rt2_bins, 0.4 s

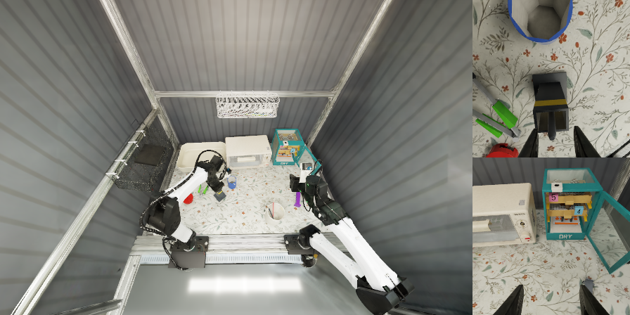R 261 -263 265, 91 -1 -42, -1 -100 0, 54. L 273 160 125, 10 -13 -99, -75 -66 1, 31. Camera -115 49 882, 63 0 -77, -1 -100 -1

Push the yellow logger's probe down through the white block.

0 128 128 128 128 129 128 105 128 127 125 128 128 128 173
